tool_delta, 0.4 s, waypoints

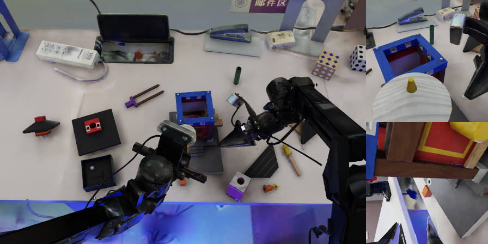R 91 758 355, -86 45 -25, 35 87 35, 24. L -7 684 329, 40 37 84, 89 4 -45, 6. Camera 862, -1 88 48, 100 1 0

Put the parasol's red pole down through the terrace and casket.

R500500500500500500499 L438501510500513495494
